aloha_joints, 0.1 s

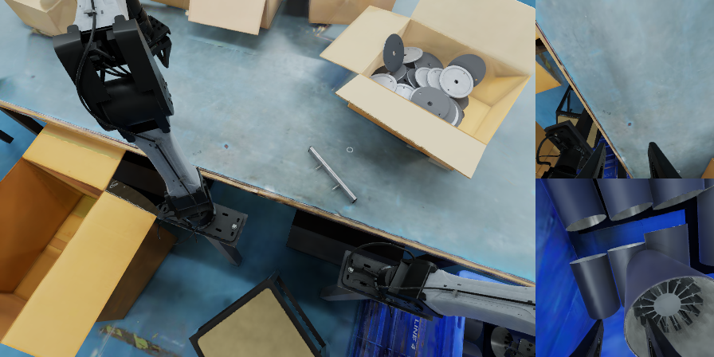R joints -103 112 48 -17 -2 -1, -67 -541 -67, 0 -16 -99, -98 22 -4, 39. L joints 38 98 98 -90 2 -32, 242 410 201, 2 -3 -100, 94 -34 3, 39. Camera -127 4 703, 37 14 -92, 34 -94 -1
[0.659, 1.710, 1.711, -1.574, 0.038, -0.562, 0.42, -1.804, 1.959, 0.838, -0.296, -0.043, -0.013, 0.42]

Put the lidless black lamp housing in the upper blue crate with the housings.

[0.659, 1.710, 1.711, -1.574, 0.038, -0.562, 0.42, -1.803, 1.753, 0.947, -0.602, -0.044, -0.011, 0.42]
